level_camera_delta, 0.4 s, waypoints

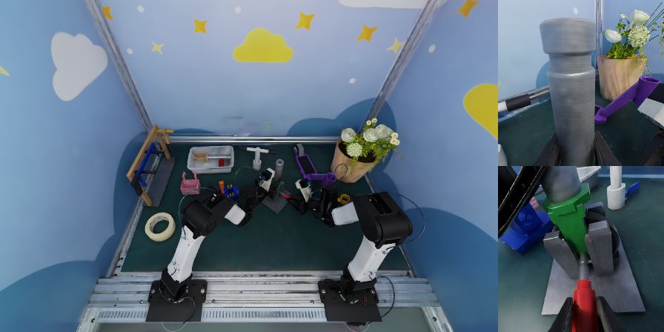R 192 811 502, -76 38 52, 63 27 73, 20. L 126 715 553, 68 -11 72, 73 1 -69, 31. Camera 870, 0 76 65, 100 0 0

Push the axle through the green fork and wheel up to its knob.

R497502503500501499495 L500501500500500500489
